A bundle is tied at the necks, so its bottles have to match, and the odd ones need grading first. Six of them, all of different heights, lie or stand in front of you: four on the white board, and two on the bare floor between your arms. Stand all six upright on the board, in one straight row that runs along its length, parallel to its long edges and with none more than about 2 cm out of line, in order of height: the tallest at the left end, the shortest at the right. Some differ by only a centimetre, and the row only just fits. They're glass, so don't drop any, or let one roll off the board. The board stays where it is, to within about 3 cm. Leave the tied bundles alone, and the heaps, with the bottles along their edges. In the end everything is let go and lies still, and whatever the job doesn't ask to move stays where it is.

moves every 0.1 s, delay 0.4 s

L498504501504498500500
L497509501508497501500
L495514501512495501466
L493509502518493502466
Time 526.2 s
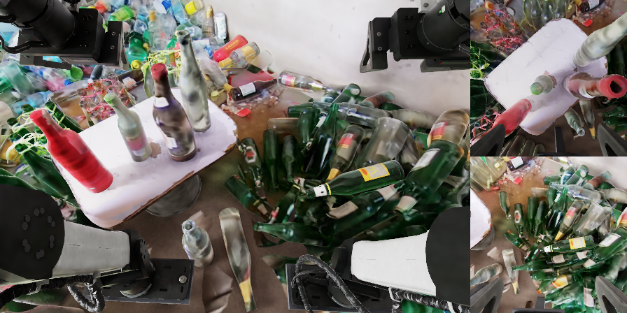C554 R564562339501587549600500499094 L441562343499588547600501499094

L491507504522491502482
L490509507524490502500
L489510508524490502500
L488507510523490502500
L489498511520492501500
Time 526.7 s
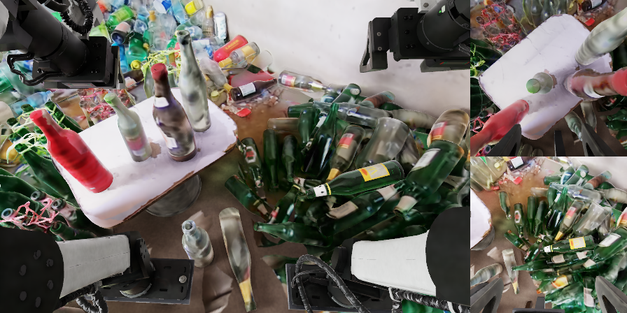C554 R564562339501587549600500499094 L441571341498586551600501501061

L490494511518493501500
L491494510516493501500
L493497507514494501500
L493495506512495501500
L494493506512495501500
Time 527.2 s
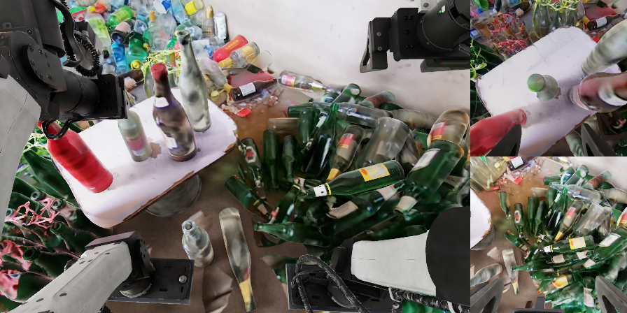C554 R564562339501587549600500499094 L439581339493576565600501510061

L494494505511495501500
L494496504511495501500
L494496503511495501500
L494494504510496501500
L495490504509497501500
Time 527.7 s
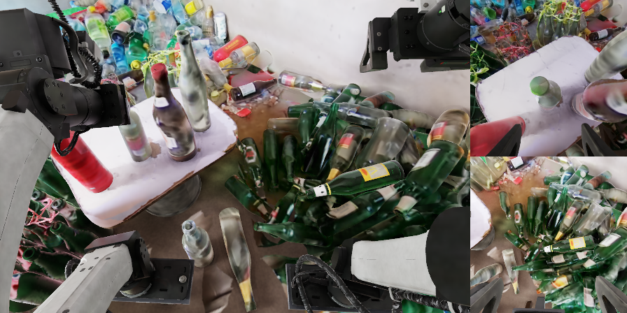C554 R564562339501587549600500499094 L439584340491570571599500513061

L495488505508497501500
L495489505507497500500
L495490504506497500500
L495491503506497500500
L497492502505498500500
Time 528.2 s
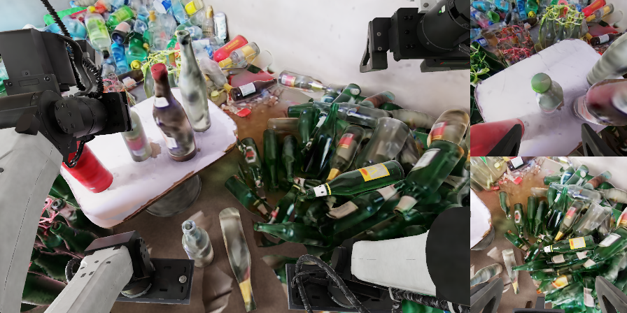C554 R564562339501587549600500499094 L438586340489566574599500515061

L498494501503499500500
L499497501
hold
hold
hold
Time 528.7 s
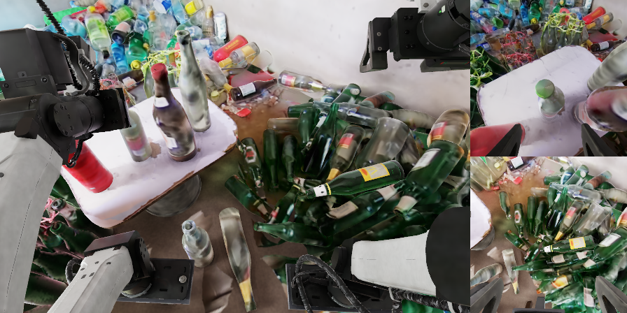C554 R564562339501587549600500499094 L437584340487563577599499517061

hold
L497508509
L495516518
L493522525
L494525527
L495518525
L497508519503501501500
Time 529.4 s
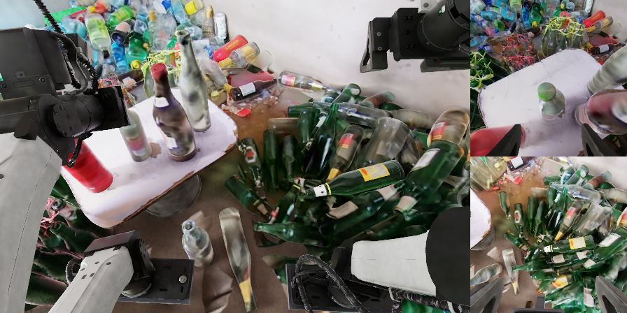C554 R564562339501587549600500499094 L437583341487561578598499517061

L498504517504501501500
L499505514
L499509513
L500509511
L501509510
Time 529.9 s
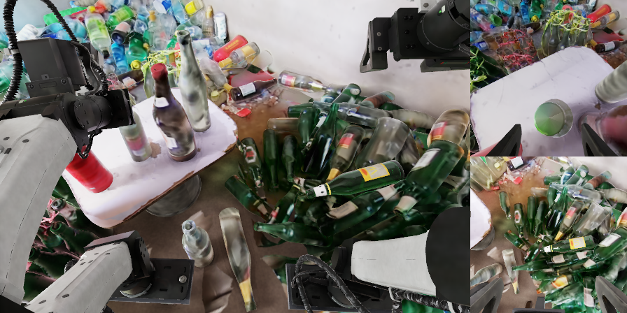C554 R564562339501587549600500499094 L434592349487563576598499518061

L501509509
L501510509
L501509507
L501507505
L501506503
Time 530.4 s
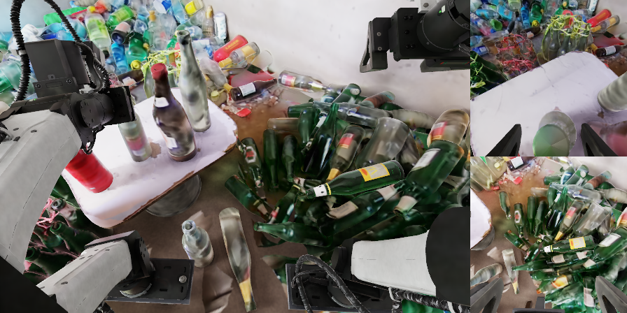C554 R564562339501587549600500499094 L433594354486561578598499518061

L502506502
L502506501
L502506500
L502506500
L501504500
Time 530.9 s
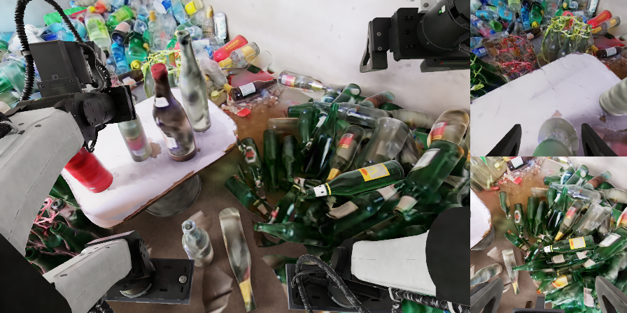C554 R564562339501587548600500499094 L433595356486561578598499518061

L501503500
hold
hold
hold
hold
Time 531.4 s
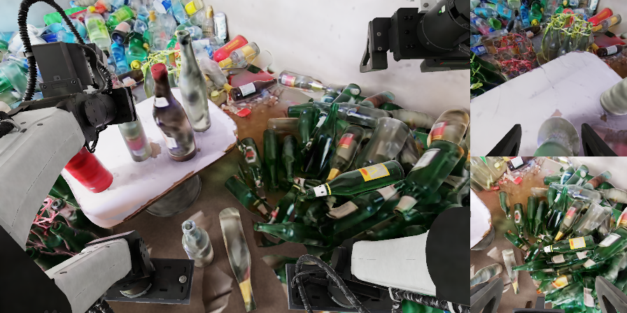C554 R564562339501587548600500499094 L433596356486562577598499518061

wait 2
L500499500500500500460
L500499500500500500460
L500499500500500500460
L500499500500500500474
L500499500500500500474
L500499500500500500474
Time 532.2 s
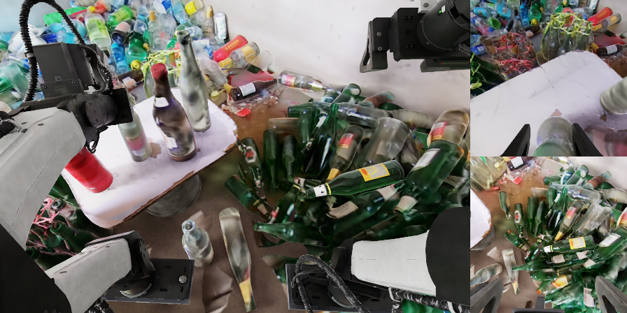C554 R564562339501587548600500499094 L433596356487562577598499518035

L499484503502500501490
L499468505505500502490
L501453513504503503490
L504438521504507504490
L507438534505514505490
L512449540504519506490
L513468531502518505490
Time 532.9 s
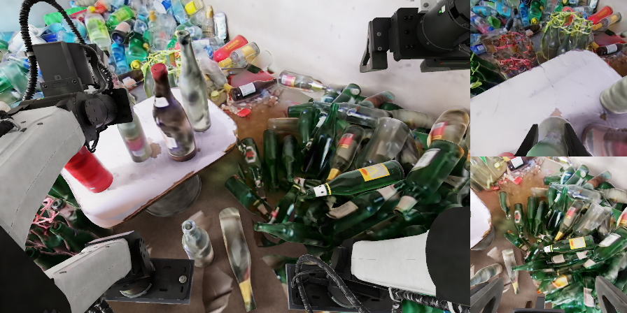C554 R564562339501587548600500499094 L433596355487563576598499518027

L518474531501521504490
L522470533503524504490
L520466531506522504490
L522464535508524504490
L524466536507526503490
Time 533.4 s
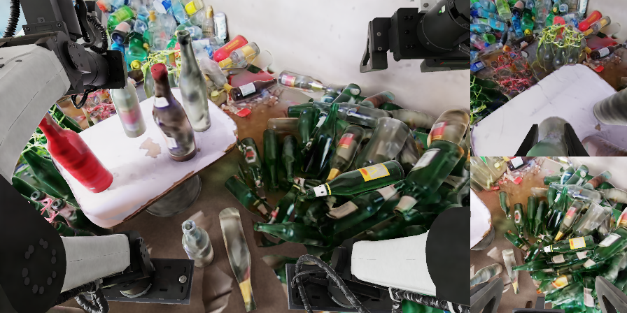C554 R564562339501587548600500499094 L434583367493564576600504506027

L521469531507522503490
L525472533507524502490
L528474532507526502490
L524474528507523501490
L526477529508524500490
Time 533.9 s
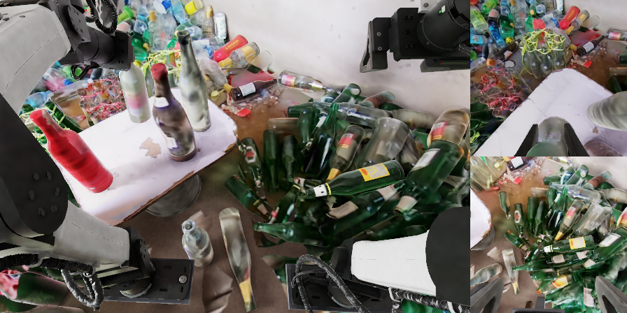C554 R564562339501587548600500499094 L438580380507566574599506484027

L528480529507527499490
L533485535507530498490
L535491533506530496490
L532492519505524496490
L530492510504521494490
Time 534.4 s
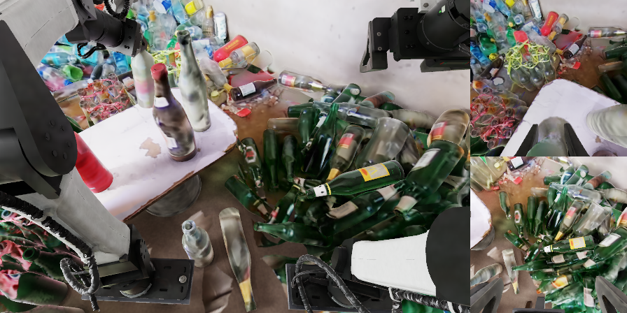C554 R564562339501587548600500499094 L444579391522567571593508463027

L527489505504518494490
L525488507504517493490
L522487506504514494490
L520488503503513494490
L518487501503511494490
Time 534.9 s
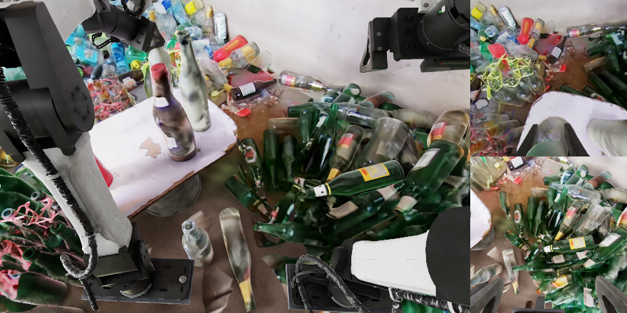C554 R564562339501587548600500499094 L451584402540567563582505443027

L518486501503511493490
L517486501503510493490
L518487501503510493490
L518488501503510493490
L516486501504510494490
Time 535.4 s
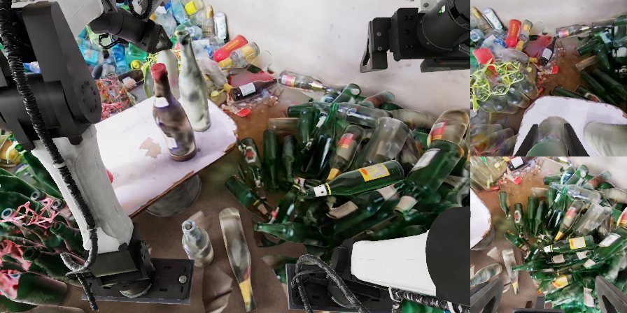C554 R564562339501587548600500499094 L455588404547567558577502436027

L514483501504509494490
L512480500505508495490
L512479499505507495490
L511480499505507495490
L511480499504507495490
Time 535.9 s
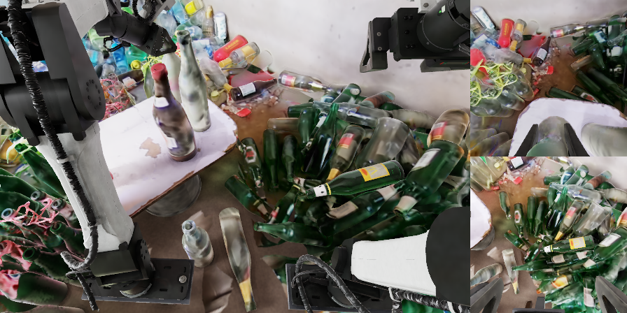C554 R564562339501587548600500499094 L457590405550567555574499433027

L511481499504506495490
L509487498503505495490
L506496497501503496490
L503499498
L501501498
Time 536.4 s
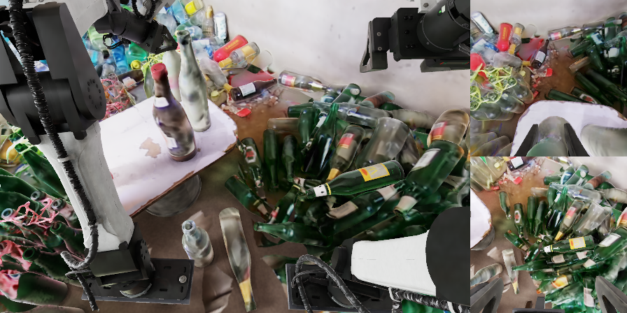C554 R564562339501587548600500499094 L458589405552566554573499431027

hold
L499502499
L499502499
L499502499
L499502499
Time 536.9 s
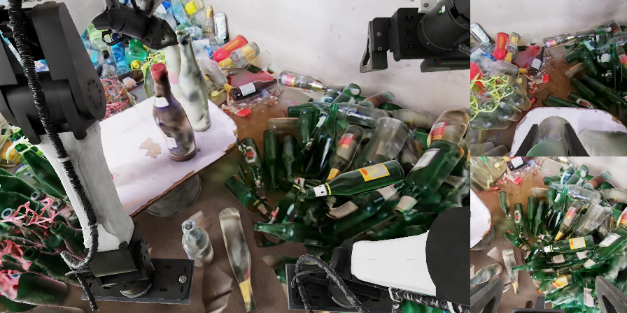C554 R564562339501587548600500499094 L460585405557562554569498428027

hold
L499498501
L499496501
L499496502
L506497507
L512499512
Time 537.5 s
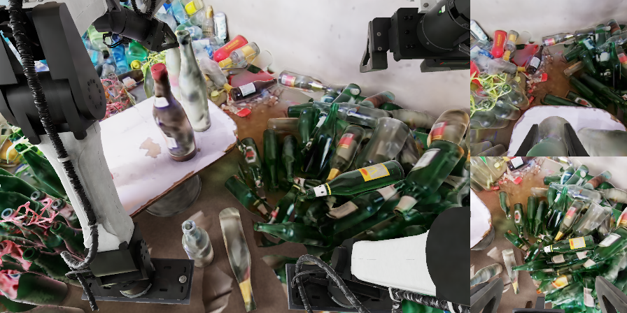C554 R564562339501587548600500499094 L461586405558562553569497428027

L518505517
L519511521
L512514521
L504518520499496502490
L499518517499496502490
L497516516500496502490
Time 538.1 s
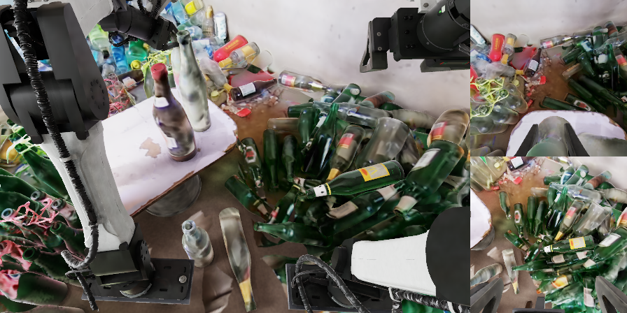C554 R564562339501587548600500499094 L465586406559561552568497426027

L499516514500497502490
L499518512499497502490
L499521510498497502490
L499522508498497502490
L498525507497497502490
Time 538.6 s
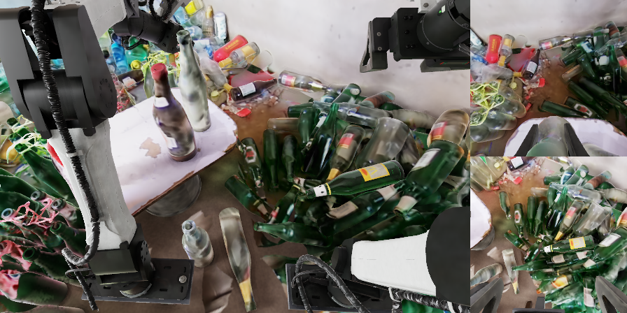C554 R564562339501587548600500499094 L468590409560561553568497426027

L498526507497497502490
L498522507497497501490
L498520507497497501490
L498518507497497501490
L498517506497497502490
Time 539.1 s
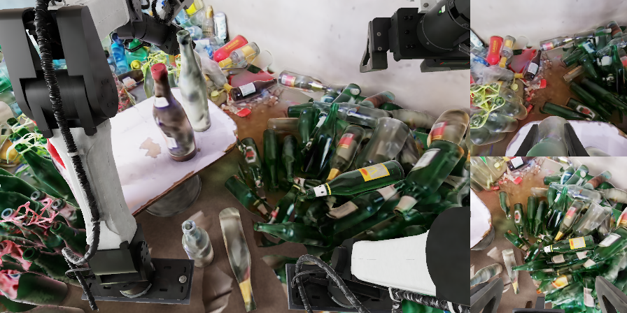C554 R564562339501587548600500499094 L469591410559560553568499426027

L498517506497497502490
L498516505497497502490
L498510503498498501490
L498504501
L498503500
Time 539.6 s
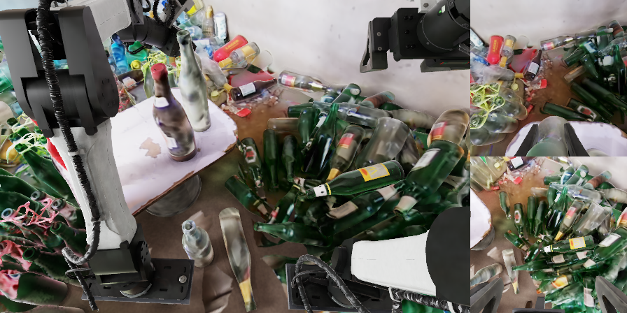C554 R564562339501587548600500499094 L469593411559560554568499427027

L498503500
L498503500
L498503500
L498503500
L499503500
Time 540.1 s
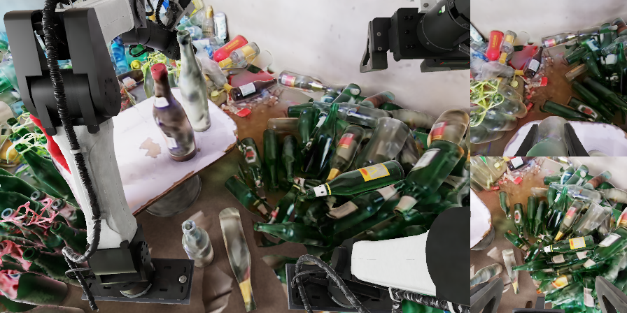C554 R564562339501587548600500499094 L469596412558562554570497428027

L499503500
L498503500
L499503500
L499503500
L499503500
L499503500499500501534
L499503500499500501534
L500502499499500501529
L500502497
L501501497
L501501497
L501501497
L495494492
L489488486
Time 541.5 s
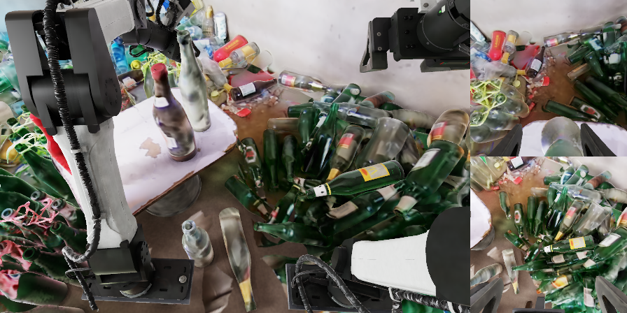C554 R564562339501587548600500499094 L468597412556562555570499429059

L485481481
L480472477
L477462472
L478452468503502497500
L478444463504499498505
L477444459503496498505
L478449457501492499500
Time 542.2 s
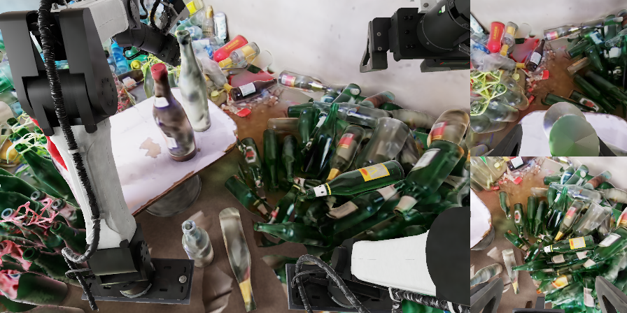C554 R564562339501587548600500499094 L463598410555565552571497429059

L478455457500489499500
L479463460498487499500
L478468459497484500500
L476470459497481500500
L476471458497480500500
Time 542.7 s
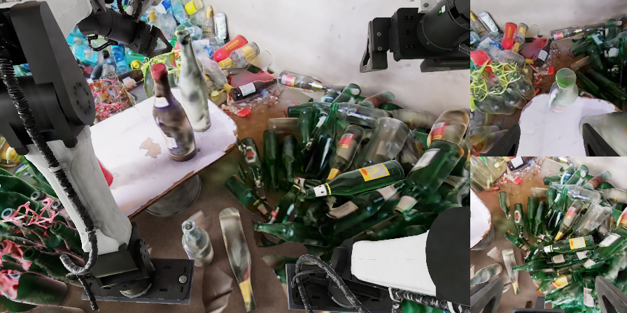C554 R564562339501587548600500499094 L452584399551564557575499434063

L476470457498479500500
L476472455499479500500
L478476455498479500500
L478479454498479500500
L479480454499478500500
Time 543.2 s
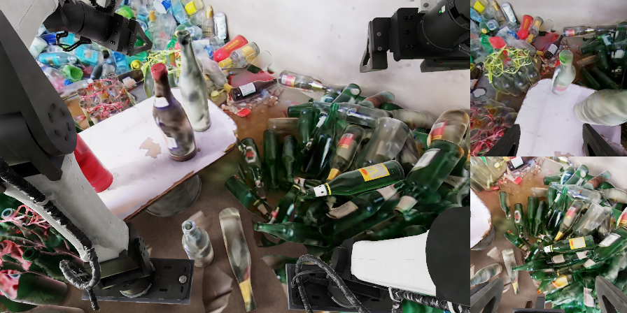C554 R564562339501587548600500499094 L443575386539567564586500449063

L481484455499479499500
L482485454500478499500
L483486453500477499500
L485488456500479499500
L485489454501478499500
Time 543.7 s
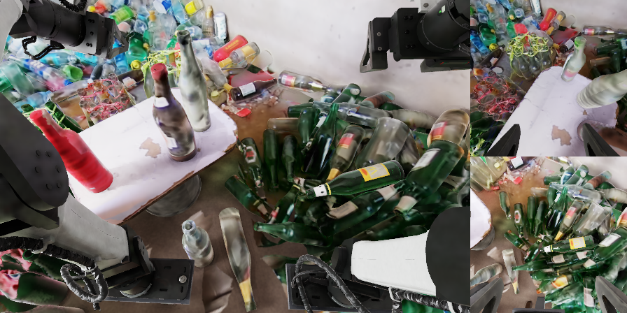C554 R564562339501587548600500499094 L436569373523568569594501467063

L485492452501477500500
L487495455501479499500
L488495454502478500500
L488497453503477499500
L490499458502479499500
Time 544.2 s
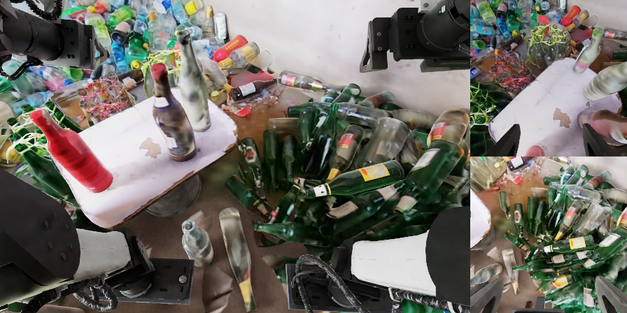C554 R564562339501587548600500499094 L430566358506568573599502490063

L490499456503478499500
L490501455504477499500
L491504459503479499500
L492503457504478500500
L492504458504477500500
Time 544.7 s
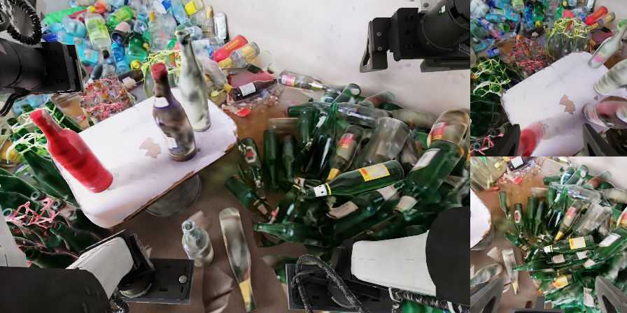C554 R564562339501587548600500499094 L426566340487567573599502515063

L493506461504479499500
L493505465504480500500
L493507470504482500500
L494507473504484500500
L492507483503487500500
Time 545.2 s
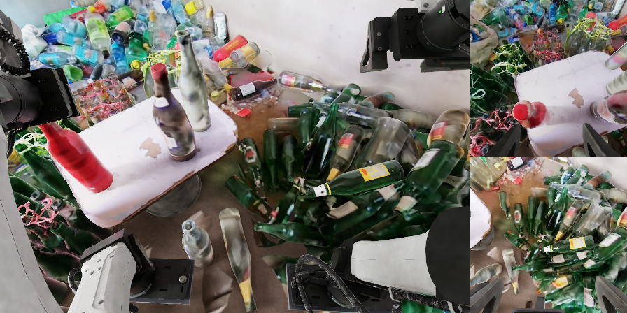C554 R564562339501587548600500499094 L423569326471565570593502537063

L492504492503490500500
L492504499503493500500
L492502501504494501500
L491499504505495502500
L491496506505496503500
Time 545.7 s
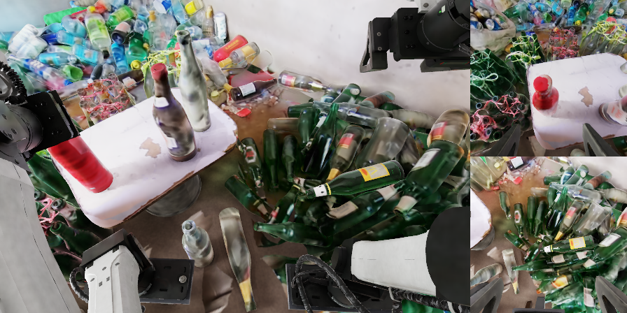C554 R564562339501587548600500499094 L422572318460563566586501551063

L490495507506496503500
L491494506506496503500
L492493504506496503500
L494490502506496503500
L494490502506496503500
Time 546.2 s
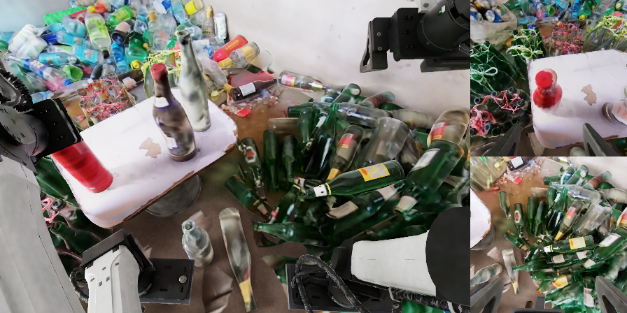C554 R564562339501587548600500499094 L421576318460566564585500553063

L495491501505496503500
L495491501505496503500
L496492500505497502500
L498493500504498502500
L499495500
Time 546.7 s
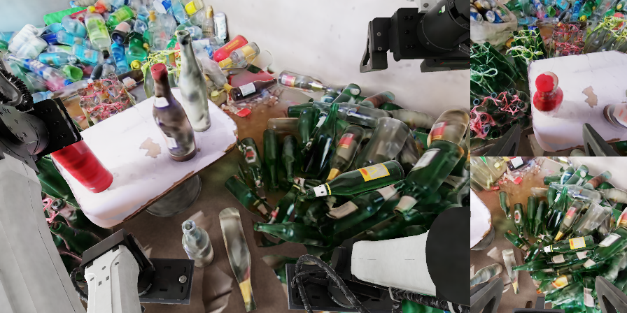C554 R564562339501587548600500499094 L420577319459565564584500554063

L500497500
hold
hold
hold
hold
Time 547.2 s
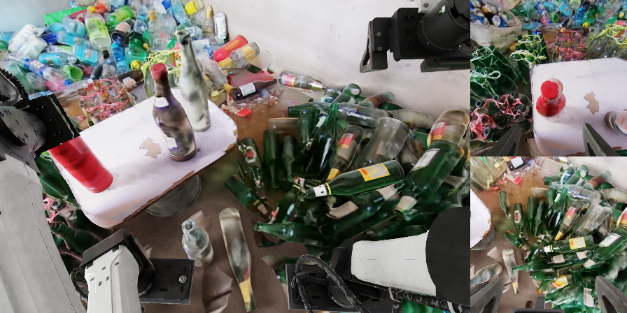C554 R564562339501587548600500499094 L418575319456562565582500557063

hold
hold
L495509507
L490516515
L486521521
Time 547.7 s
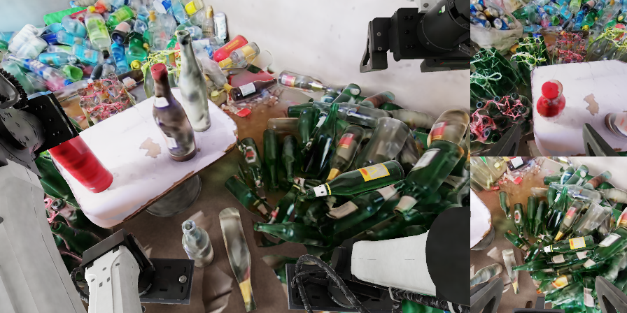C554 R564562339501587548600500499094 L418574319455561566582500557063

L484518524
L485513523
L489506519
L490503516
L492502514
L492504512
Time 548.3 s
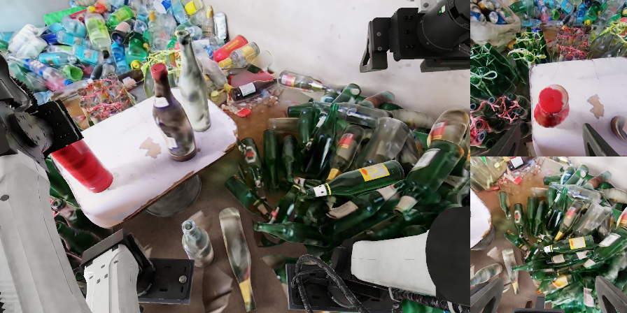C554 R564562339501587548600500499094 L415582324456563564582500557063

L493505510
L494505510
L494504509
L494505509
L496504507
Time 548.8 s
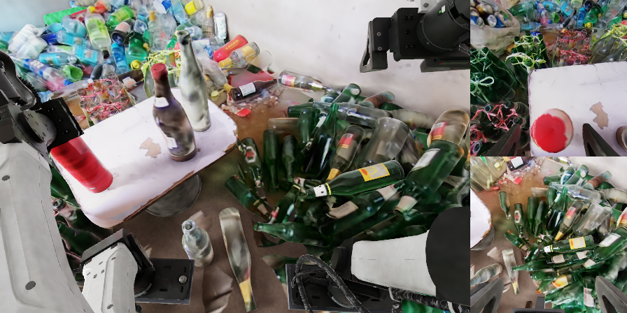C554 R564562339501587548600500499094 L412585329455562565582500557063

L497502505
L498501504
L499500503
L499501502
L499501502
